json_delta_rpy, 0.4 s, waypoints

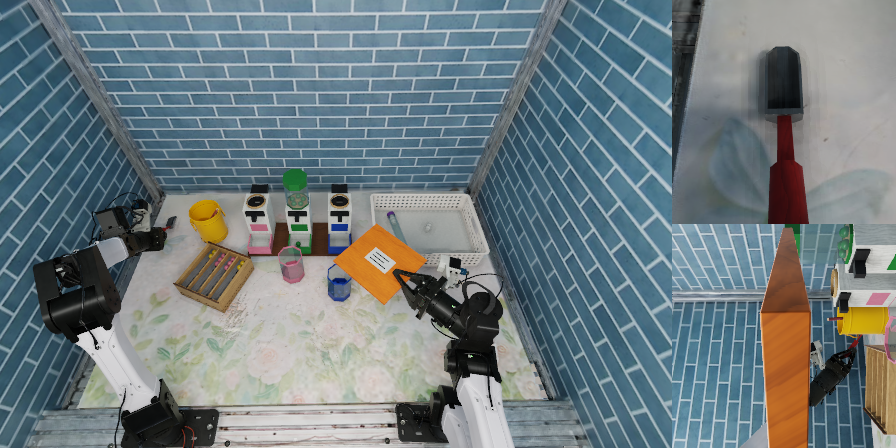R 249 -205 244, 71 71 1, 2 0 -100, 6. L 506 484 59, 72 3 -69, 5 -100 2, 38. Camera -120 -62 867, 64 -1 -77, -1 -100 0

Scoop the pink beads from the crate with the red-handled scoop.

{"right": {"rotation": {"roll": 0.0, "pitch": 0.0, "yaw": -0.1}, "grip": 0.00}, "left": {"position": {"x": 12.0, "y": 2.0, "z": 3.3}, "rotation": {"roll": 1.1, "pitch": -1.6, "yaw": 0.2}}}
